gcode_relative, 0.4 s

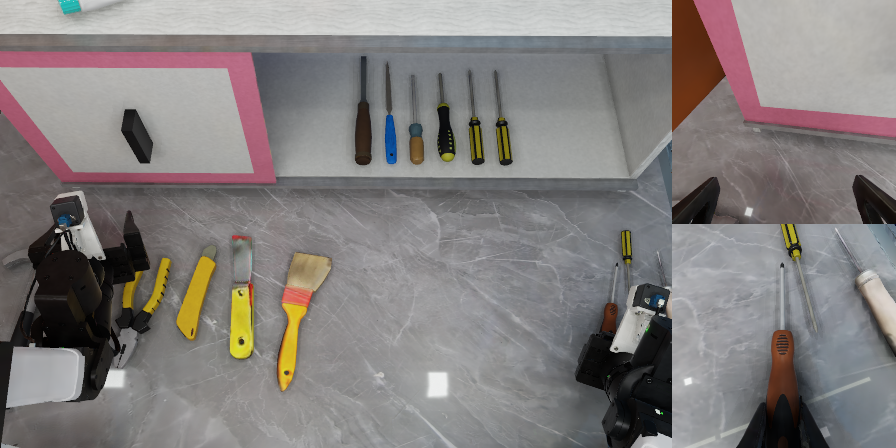R 209 -383 19, 59 -21 -78, -33 -94 0, 23. L 361 339 84, 92 22 -34, 20 -98 -7, 96. Camera -1 -9 879, 42 1 -91, 0 -100 -1

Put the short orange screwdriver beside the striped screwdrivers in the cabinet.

T1 G91 G1 X-0.4 Y0.8 Z25.2 A0.1 B0.1 C0.0 S6.1
